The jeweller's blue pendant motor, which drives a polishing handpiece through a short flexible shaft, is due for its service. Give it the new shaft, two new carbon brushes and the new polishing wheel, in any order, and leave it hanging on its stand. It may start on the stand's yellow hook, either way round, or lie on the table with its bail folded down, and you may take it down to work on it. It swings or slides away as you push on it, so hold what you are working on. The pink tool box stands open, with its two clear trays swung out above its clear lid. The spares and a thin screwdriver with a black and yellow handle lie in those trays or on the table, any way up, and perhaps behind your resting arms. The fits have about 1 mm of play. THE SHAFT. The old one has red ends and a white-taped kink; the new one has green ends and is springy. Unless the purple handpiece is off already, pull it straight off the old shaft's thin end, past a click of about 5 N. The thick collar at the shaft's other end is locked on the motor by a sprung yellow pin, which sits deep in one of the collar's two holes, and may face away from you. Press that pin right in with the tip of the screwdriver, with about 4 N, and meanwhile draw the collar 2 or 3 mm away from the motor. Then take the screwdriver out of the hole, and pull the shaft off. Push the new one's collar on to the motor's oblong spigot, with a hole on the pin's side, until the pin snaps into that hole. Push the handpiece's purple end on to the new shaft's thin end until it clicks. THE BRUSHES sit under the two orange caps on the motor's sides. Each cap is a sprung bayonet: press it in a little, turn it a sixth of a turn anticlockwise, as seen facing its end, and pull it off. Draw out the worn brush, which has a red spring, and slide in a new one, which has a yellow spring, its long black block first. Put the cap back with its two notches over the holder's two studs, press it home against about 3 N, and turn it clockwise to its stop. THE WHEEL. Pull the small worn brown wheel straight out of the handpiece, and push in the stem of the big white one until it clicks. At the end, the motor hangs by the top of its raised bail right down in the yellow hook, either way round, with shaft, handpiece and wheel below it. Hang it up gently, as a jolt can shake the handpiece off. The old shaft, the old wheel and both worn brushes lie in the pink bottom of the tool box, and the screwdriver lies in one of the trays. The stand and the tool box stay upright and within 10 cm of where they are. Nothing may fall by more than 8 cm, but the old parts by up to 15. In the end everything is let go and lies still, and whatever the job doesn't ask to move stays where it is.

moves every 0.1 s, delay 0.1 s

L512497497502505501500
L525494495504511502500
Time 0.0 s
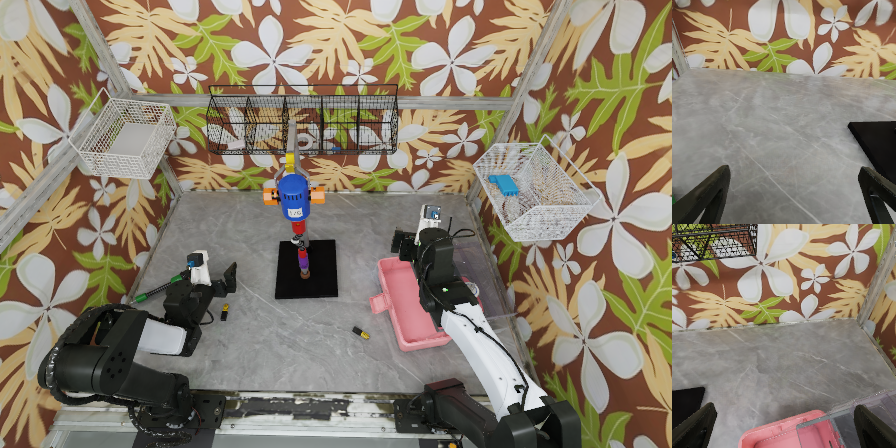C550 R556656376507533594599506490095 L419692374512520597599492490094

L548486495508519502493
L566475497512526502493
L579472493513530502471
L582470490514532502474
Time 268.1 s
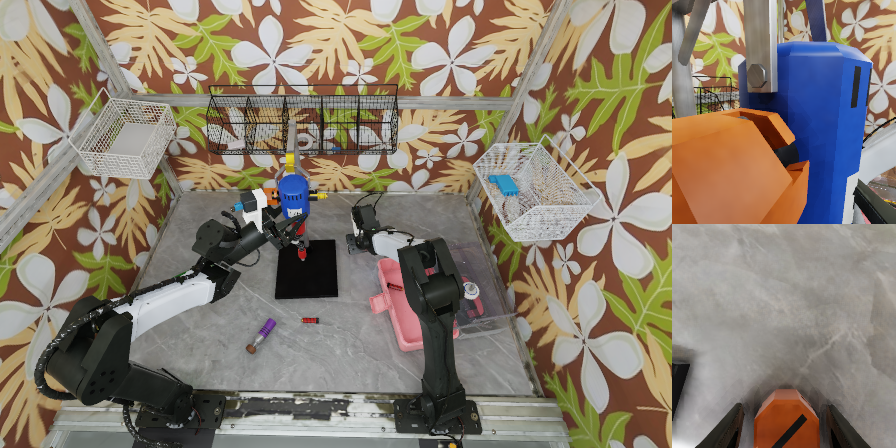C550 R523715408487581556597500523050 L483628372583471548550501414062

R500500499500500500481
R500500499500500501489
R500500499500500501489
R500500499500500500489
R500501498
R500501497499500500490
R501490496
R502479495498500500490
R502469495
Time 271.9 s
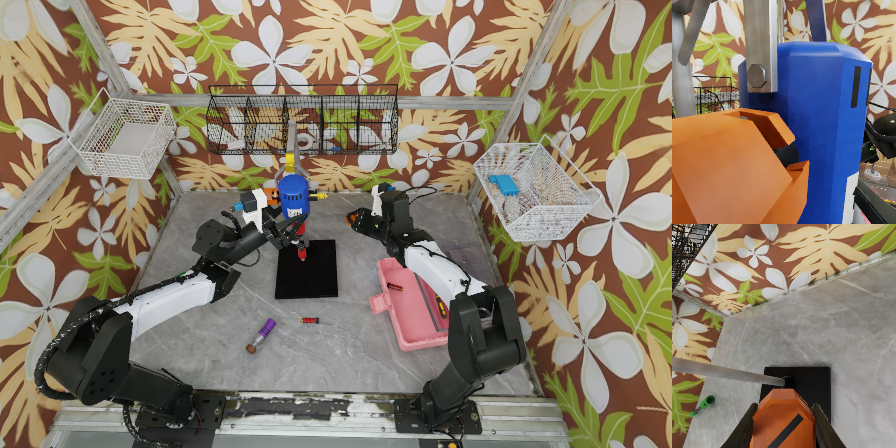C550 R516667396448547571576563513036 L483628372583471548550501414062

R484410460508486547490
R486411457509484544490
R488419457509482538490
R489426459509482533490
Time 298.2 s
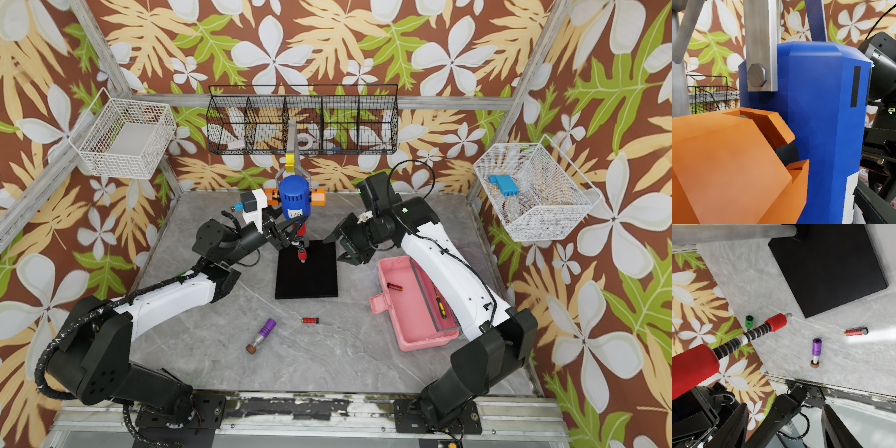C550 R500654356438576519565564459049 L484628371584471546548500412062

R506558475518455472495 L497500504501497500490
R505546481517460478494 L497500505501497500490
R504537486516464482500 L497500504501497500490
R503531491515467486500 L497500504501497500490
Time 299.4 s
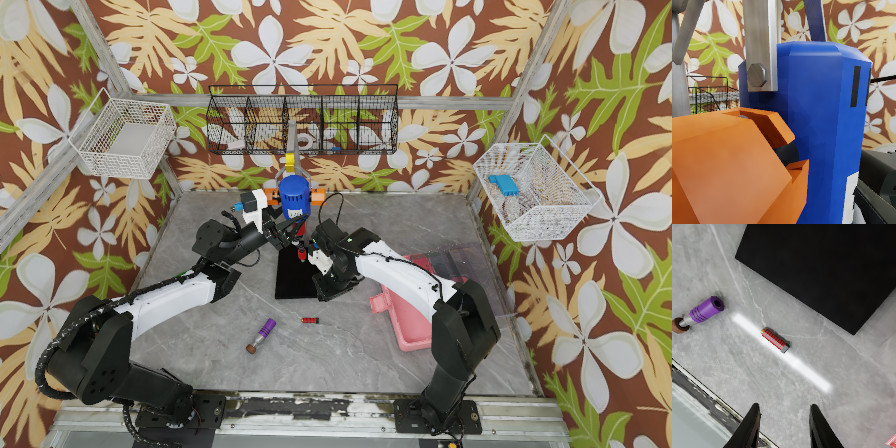C550 R496688344469595503580524556034 L484628371584471546548501413062

R506526488506470487500 L497500504
R505525489506470486500 L497500504
R506525489506471486500 L497500504
R501519493507471487500 L497500503
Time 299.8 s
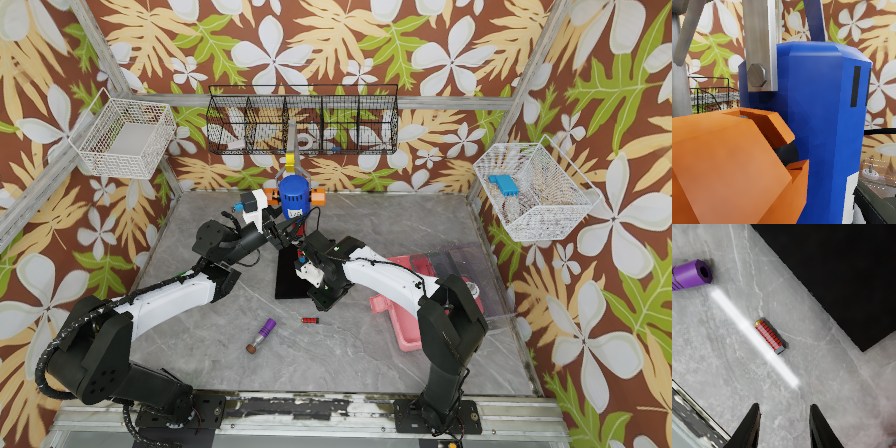C550 R495695342477597502567514573034 L484628371584471547549502413062

R498513497508471488500 L498500503
R501512495506471486500 L498500503
R504511493504471484500 L498500503
R505512492502470483500 L498500503
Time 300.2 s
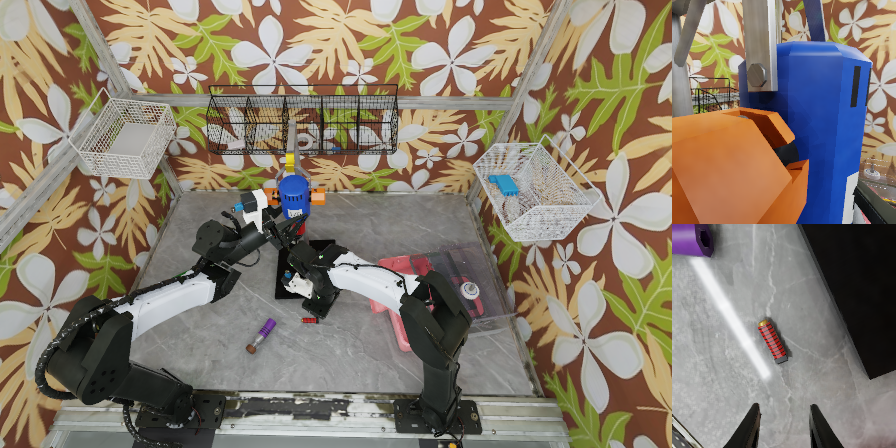C550 R491702340487599503544503590034 L484628371583471547550502413062

R507514491499470482500 L498500503
R505515493497470484500 L498500503
R503514495496471486500 L498500503
R503511496496476489500 L498500502
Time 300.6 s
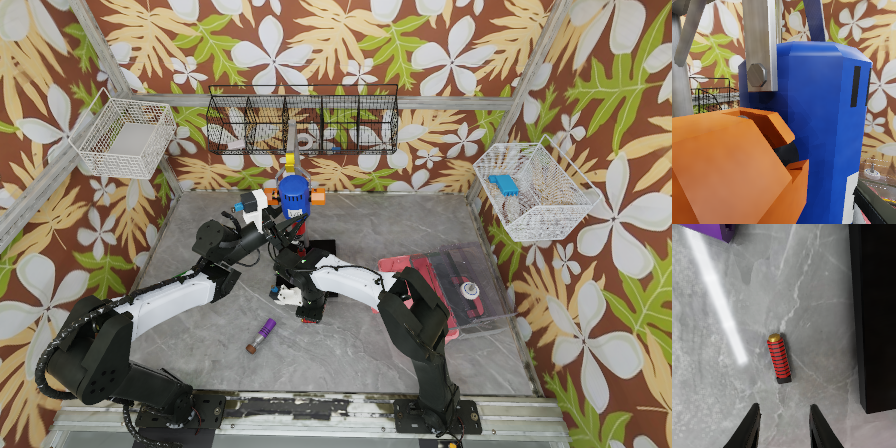C550 R488707340497600502521498598034 L484628371583471547550502413062

R505508495496481490500 L498500502
R502503496498487496500 L499500501
R498499498499492501500 L499500502
R500497497499494501500 L499500502
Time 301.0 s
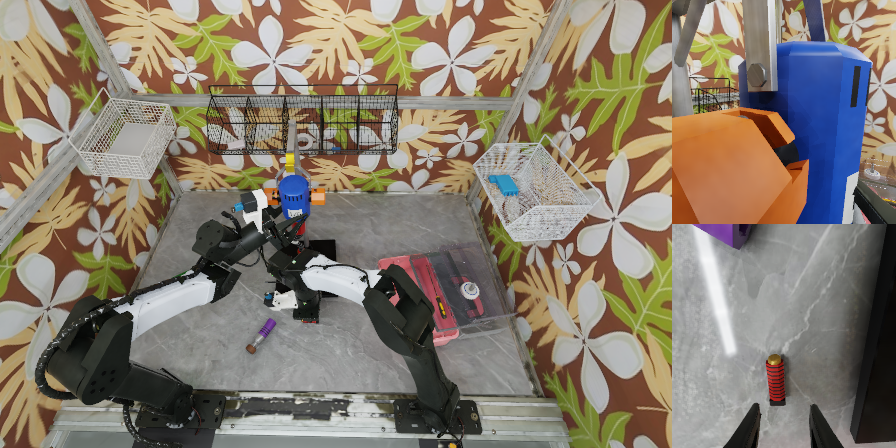C550 R485711342500600501507499600034 L484628371583471547550502413062

R502497496499495500500 L499500502
R506498493498496498500 L499500501
R508498492497496497500 L499500502
R509498491497496496500 L499500502
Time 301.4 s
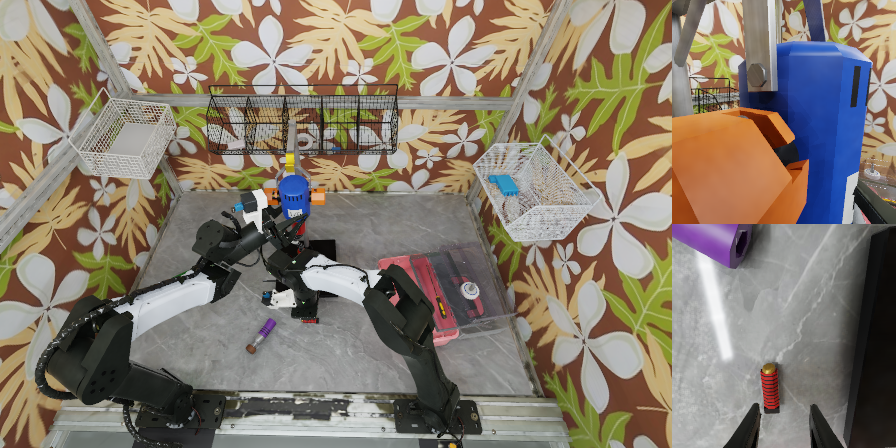C550 R483711343497600503507497600034 L484628371583471547550502413062

R510498491497496496500 L499500502
R510498491497496496500
R510498491497496496500 L499500501
R510498491497496496500 L499500501
R510498491497496496500
R509498491497496496500
R508498492497497497500
R506497494498498498500
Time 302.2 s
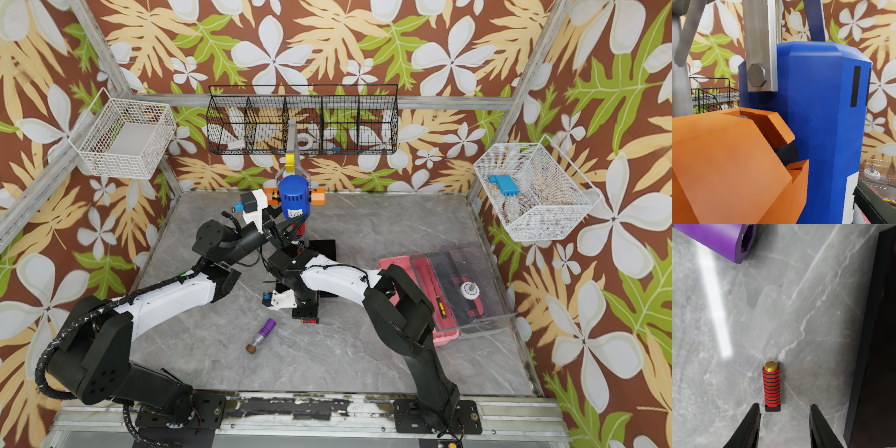C550 R484711343497600503505497600034 L484628371583471547550502413062

R504497495
R504498496
R504498496
R503497496
R503498496
R503498496
R503497496
R503498496
R504498496
R503497496
R503497496
R503500494499501500500
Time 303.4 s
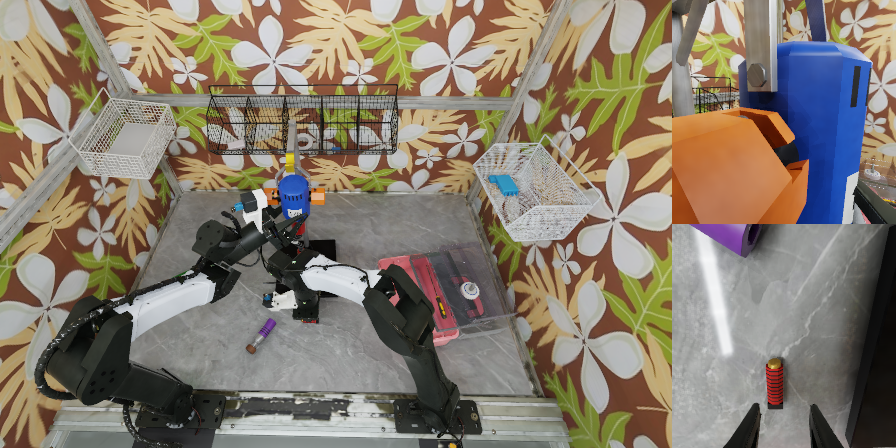C550 R484711342498600502504498600034 L483628372583471547550502413062

R502502491500503502500
R502509491500502501500
R500511494
R497508499501502502500
R497508501
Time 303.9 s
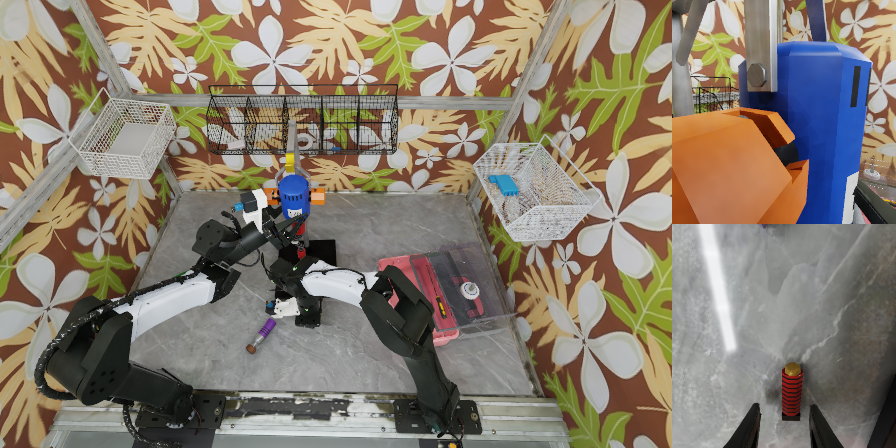C550 R486715339501600500504500600034 L483628372583471547550502413062

R497506501
R500508499499501500500
R502509499
R504511498498501498500
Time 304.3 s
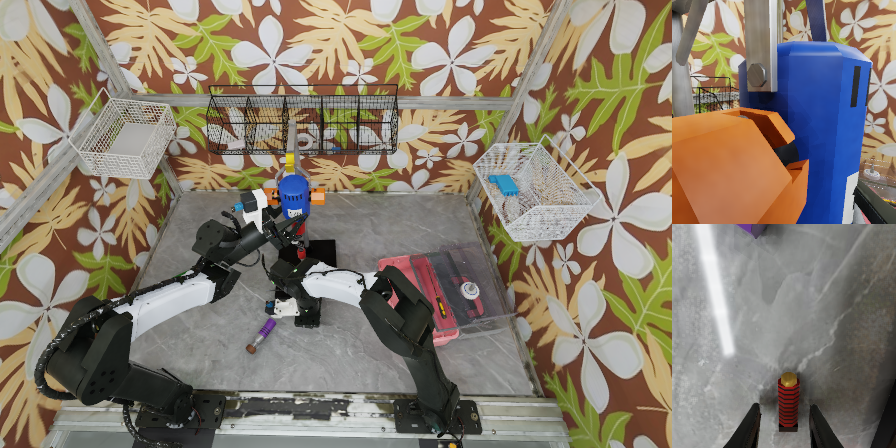C550 R485716339499600501504499600034 L483628372583471547550502413062

R503508499499501498500
R501504501
R501503501
R501503501
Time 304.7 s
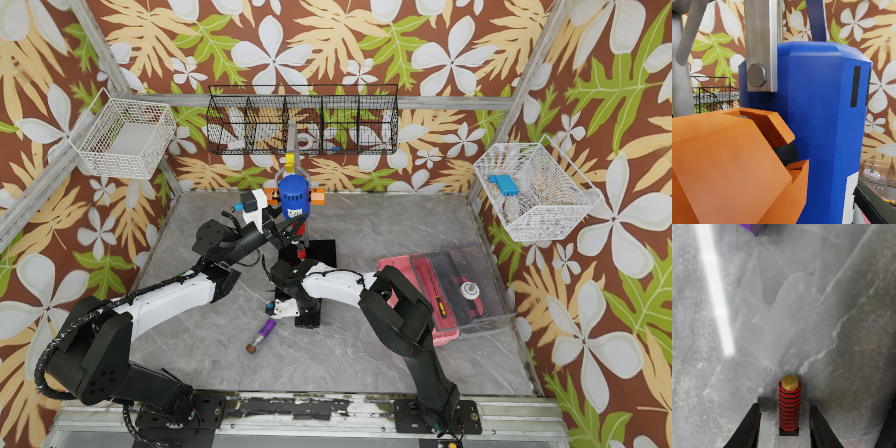C550 R485717339499600501504499600034 L483628372583471547550502413062

R499502502
R499502502
R499502502
R499502502
R499502502
R499502502
R500502502
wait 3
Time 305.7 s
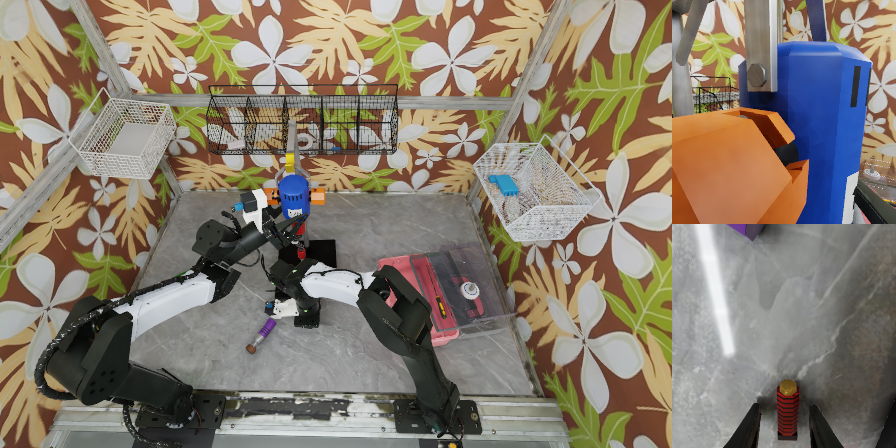C550 R485717339499600500504500600034 L483628372583471547550502413062

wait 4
R501501501500500500495
R501501501500500500495
R500501500500500500495
R500501500501500500495
R500501500501500500495
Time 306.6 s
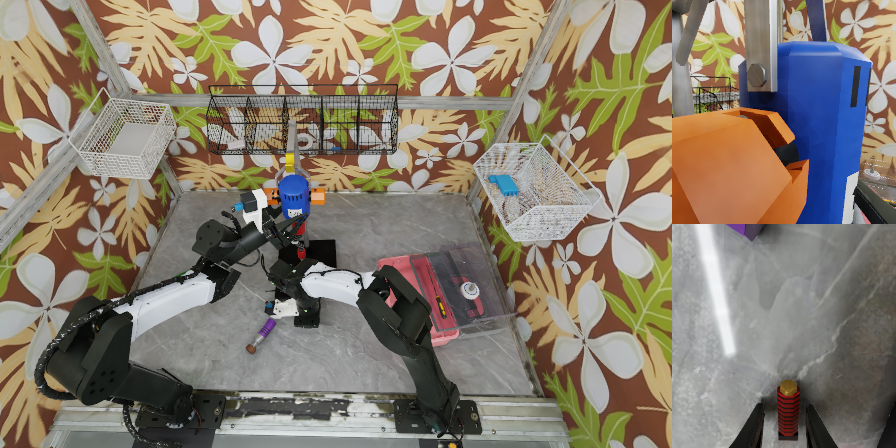C550 R485717339499600500505500600028 L483628372583471547550502413062

R501501501500500500495
R501501501500500500495
R501501500500500500495
R501501500500500500495
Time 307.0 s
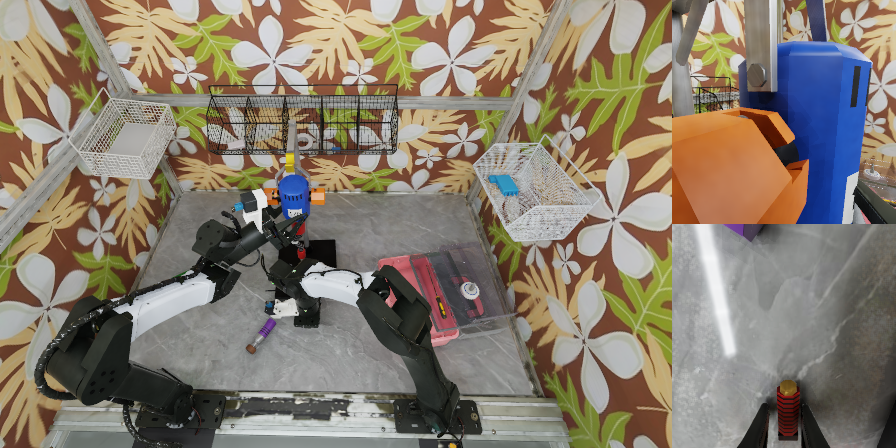C550 R485717339499600500505500600021 L483628372583471547550502413062

R501501500500500500495
R501501500500500500495
R501501500500499500495
R501501500500500500495
